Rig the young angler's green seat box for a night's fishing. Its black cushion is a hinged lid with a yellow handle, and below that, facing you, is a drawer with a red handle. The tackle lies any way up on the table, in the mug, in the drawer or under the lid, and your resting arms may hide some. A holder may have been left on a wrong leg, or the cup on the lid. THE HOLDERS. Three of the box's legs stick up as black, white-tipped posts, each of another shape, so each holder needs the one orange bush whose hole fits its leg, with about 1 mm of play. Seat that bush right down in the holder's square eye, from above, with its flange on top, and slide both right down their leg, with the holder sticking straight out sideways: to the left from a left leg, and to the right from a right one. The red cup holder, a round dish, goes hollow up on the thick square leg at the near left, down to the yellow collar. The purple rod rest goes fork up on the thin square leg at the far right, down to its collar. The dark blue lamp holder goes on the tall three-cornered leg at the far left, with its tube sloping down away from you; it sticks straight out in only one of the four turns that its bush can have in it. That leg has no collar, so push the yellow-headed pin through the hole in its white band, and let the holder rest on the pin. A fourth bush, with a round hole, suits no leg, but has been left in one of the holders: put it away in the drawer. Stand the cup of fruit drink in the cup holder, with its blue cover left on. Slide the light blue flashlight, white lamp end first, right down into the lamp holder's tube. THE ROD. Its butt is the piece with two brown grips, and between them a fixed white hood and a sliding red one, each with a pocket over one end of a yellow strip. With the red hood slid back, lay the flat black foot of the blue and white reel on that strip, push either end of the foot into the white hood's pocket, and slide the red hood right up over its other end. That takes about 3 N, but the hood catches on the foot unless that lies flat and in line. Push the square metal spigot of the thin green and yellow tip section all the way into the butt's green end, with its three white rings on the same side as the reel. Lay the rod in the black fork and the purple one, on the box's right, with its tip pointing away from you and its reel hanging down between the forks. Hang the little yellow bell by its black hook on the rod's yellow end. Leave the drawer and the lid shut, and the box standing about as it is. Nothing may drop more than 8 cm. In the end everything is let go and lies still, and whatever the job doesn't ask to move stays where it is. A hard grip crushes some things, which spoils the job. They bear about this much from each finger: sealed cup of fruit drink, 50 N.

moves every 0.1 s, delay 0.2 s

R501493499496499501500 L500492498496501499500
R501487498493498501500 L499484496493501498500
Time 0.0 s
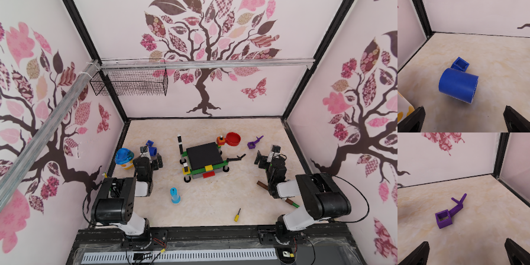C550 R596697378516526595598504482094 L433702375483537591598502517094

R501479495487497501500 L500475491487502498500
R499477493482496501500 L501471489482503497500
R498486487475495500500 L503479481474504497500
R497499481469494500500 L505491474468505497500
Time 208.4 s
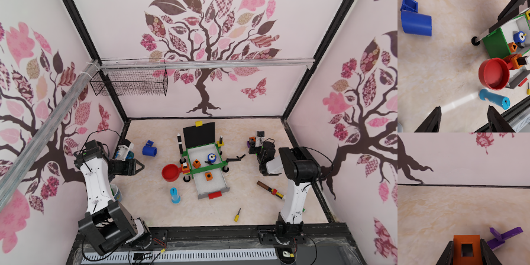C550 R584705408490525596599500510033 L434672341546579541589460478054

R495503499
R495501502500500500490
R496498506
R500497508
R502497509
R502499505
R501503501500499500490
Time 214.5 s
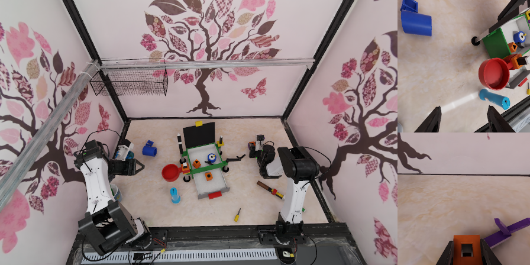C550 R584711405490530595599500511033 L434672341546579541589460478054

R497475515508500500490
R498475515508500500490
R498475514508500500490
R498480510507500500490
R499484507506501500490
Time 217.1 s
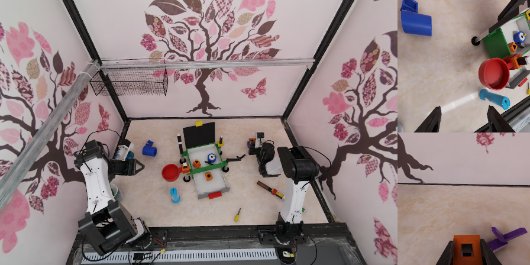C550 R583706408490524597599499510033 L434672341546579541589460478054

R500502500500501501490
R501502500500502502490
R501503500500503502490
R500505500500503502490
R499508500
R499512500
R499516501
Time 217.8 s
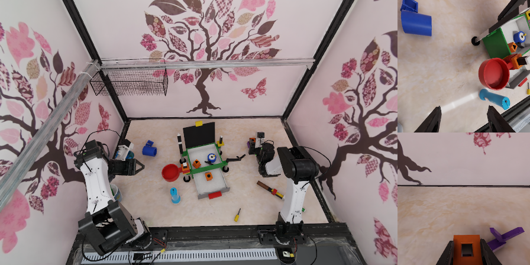C550 R584705408492523597600500508033 L434672341546579541589460478054

R499520501499500501490
R499522501
R499522501
R499525500497500501490
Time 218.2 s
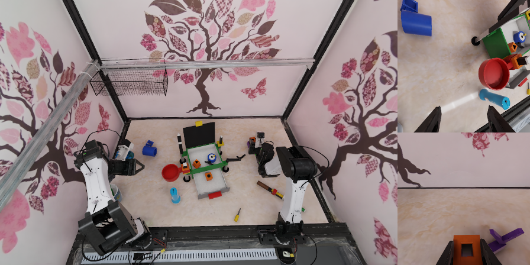C550 R584705409493520598600500507033 L434672341546579541589460478054

R499527499496500501490
R499527498495500500490
R499528496494500500490
R499528496493500500490
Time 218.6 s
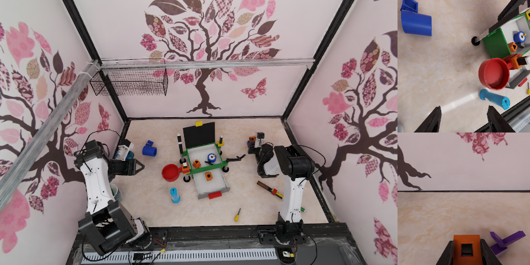C550 R584705410493516598600500507033 L434672341546579541589460478054

R499530494491499499490
R499532492490499498490
R499531492490499498490
R499532492490499499490
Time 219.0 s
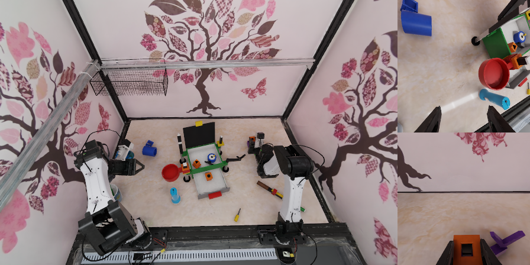C550 R584705410493515599600500507033 L434672341546579541589460478054

R499532492490499499490
R499532492490499499490
R499532492490499499490
R499532492490499499490
R499531492490499499490
R499530492490499499490
R499530492489500499490
R499528493489500499490
R500528493489500499490
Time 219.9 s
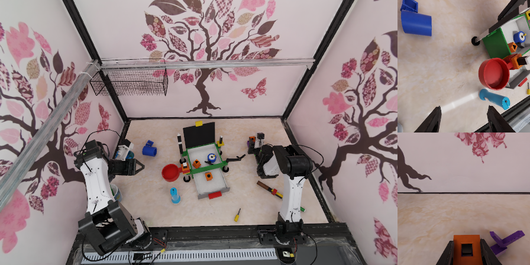C550 R584705410493513599600500507033 L434672341546579541589460478054

R499517496490498499490
R499505500490497499490
R502500501490497499490
R504495502490498499490
R504490502491498499490
R505484503493498499490
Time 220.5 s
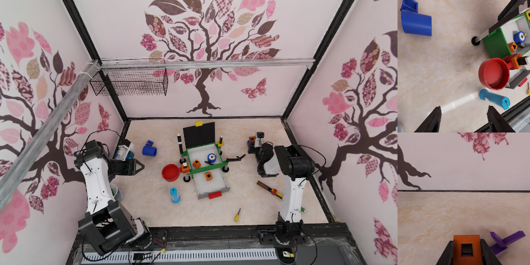C550 R584705410492518598600500508033 L434672341546579541589460478054

R505488497494499499490
R505491493496499499490
R504492491
R504494492
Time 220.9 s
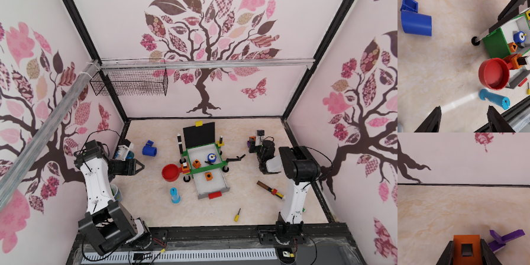C550 R584705410491527596600500510033 L434672341546579541589460478054

R503487498505500500490
R503483502507500500490
R503482502507500500490
R503482503507500500490
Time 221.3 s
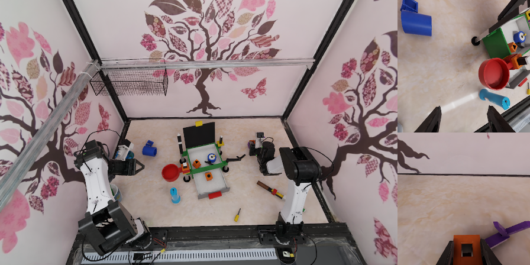C550 R584710407491533594599500510033 L434672341546579541589460478054

R501481504507500500490
R498479506507500501490
R496478507507500501490
R497478507507500501490
R498478507507500501490
R497478507507500501490
R497478507507500501490
R497478507507500500490
R498478507507500500490
R500478507507501500490
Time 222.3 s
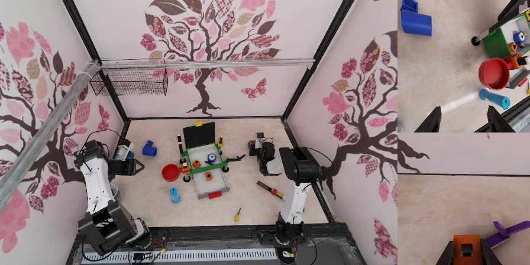C550 R584710406491533594599500510033 L434672341546579541589460478054

R501479506506501501490
R501481505506501500490
R501485504505500500490
R501492502503500500490
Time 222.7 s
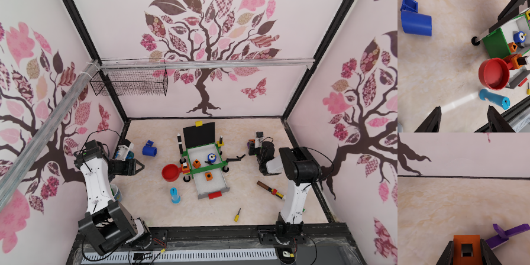C550 R583708407490531595599499510033 L434672341546579541589460478054

R500497501
hold
hold
hold
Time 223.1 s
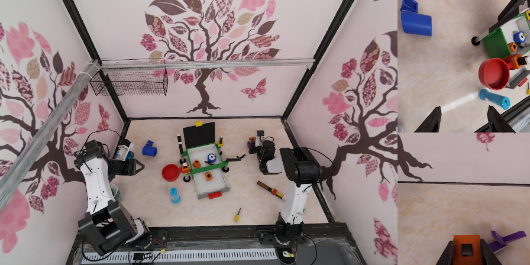C550 R583705408490528596599499510033 L434672341546579541589460478054

R501501495501502502490
R501502491502504503490
R501504491501504503490
R501507491500503502490
R501507494
R502509494
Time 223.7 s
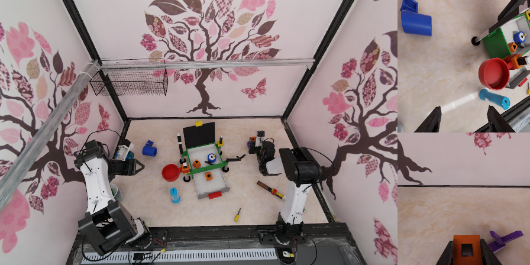C550 R584703407492525597600500508033 L434672341546579541589460478054

R501512494497500501490
R500515493496500501490
R500516494496500501490
R500514496497500500490
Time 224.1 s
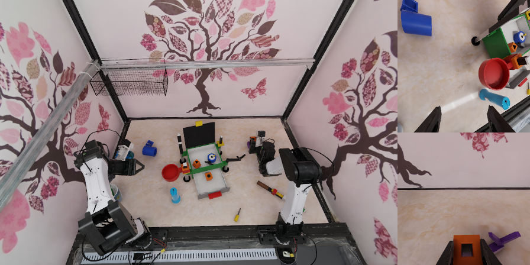C550 R584703407493523597600501507033 L434672341546579541589460478054

R500514498
R500516498
R500519499497500500490
R500521499497500500490
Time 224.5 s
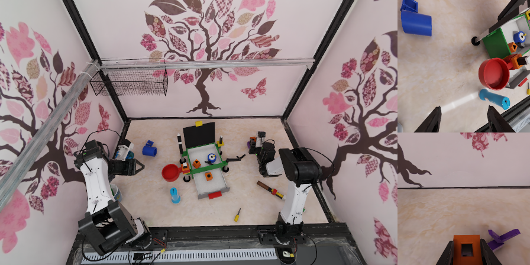C550 R584703407493523597600501507033 L434672341546579541589460478054

R500520499497500500490
R500517499
R500513499
R500512500497500499490
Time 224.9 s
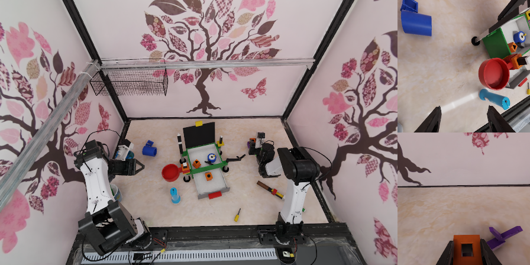C550 R584705407493523597600501507033 L434672341546579541589460478054

R500513501496499498490
R500513501496499498490
R500512501496500499490
R500511501497500499490
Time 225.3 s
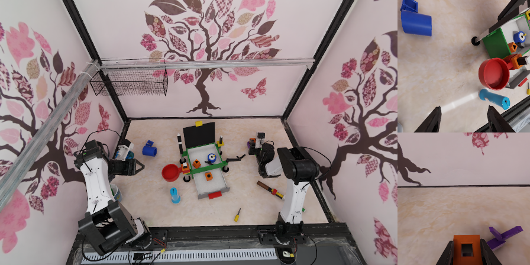C550 R584705407493523597600501507033 L434672341546579541589460478054

R500511501497500499490
R500510501497500499490
R500505501
R500502501
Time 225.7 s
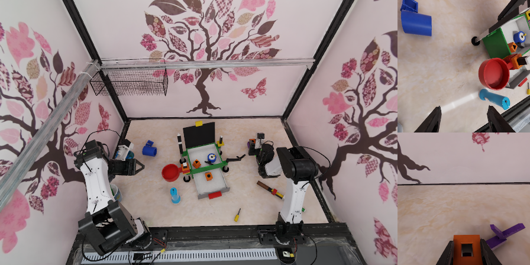C550 R584707407493524597600501507033 L434672341546579541589460478054

hold
hold
hold
R501502498500499499490
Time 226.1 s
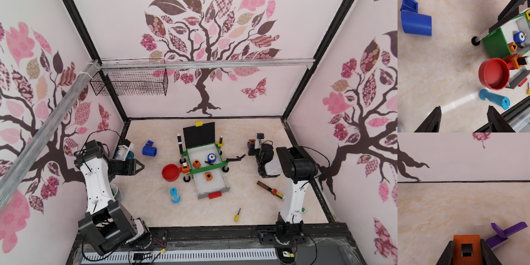C550 R584708407493526596600501507033 L434672341546579541589460478054

R502504496501498499490
R503506494501497499490
R503505494501497500490
R502504495502498500490
R502505496
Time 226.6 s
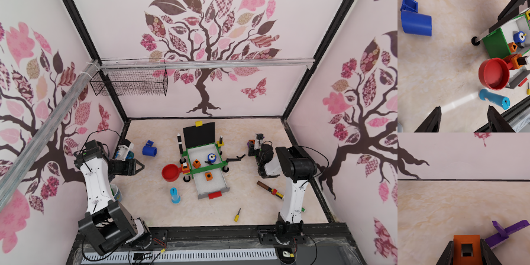C550 R584710407493526596600499508033 L434672341546579541589460478054

R502507497
R502506498
R502502498503499501490
R502502498
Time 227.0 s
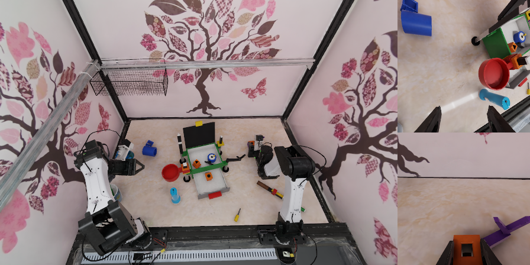C550 R584712407492526596600499508033 L434672341546579541589460478054

R500502499
R498502499499500501490
R498502499
hold
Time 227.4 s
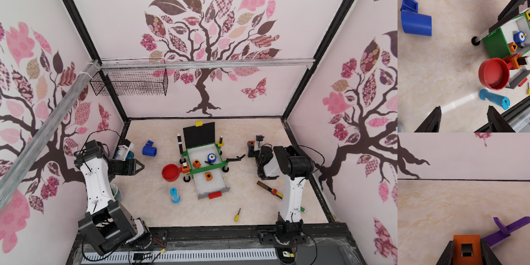C550 R584712407492524597600499508033 L434672341546579541589460478054

hold
hold
hold
R500502499
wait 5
R500501499500499500529
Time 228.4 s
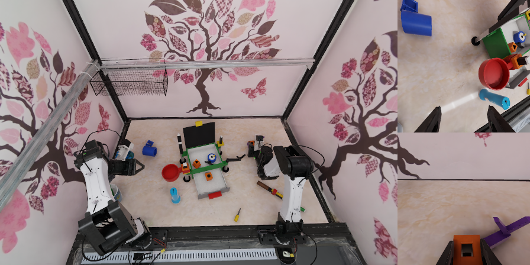C550 R584712407492524597600499508033 L434672341546579541589460478054

R500501499499499500529
R500501499500500500525
R501497500
R501494501503500500500
R501494501
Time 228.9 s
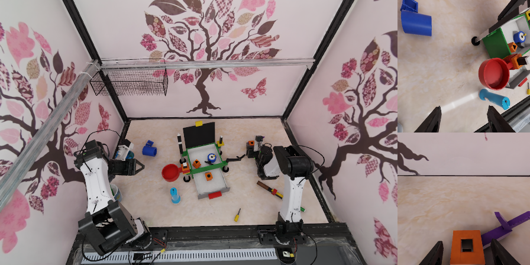C550 R584714406492527596600500508060 L434672341546579541589460478054

R500494501
R500494501
R500495501
R500497500
hold
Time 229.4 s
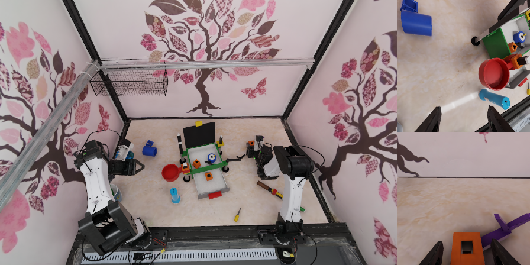C550 R584713407492525596600500508061 L434672341546579541589460478054

hold
hold
hold
hold
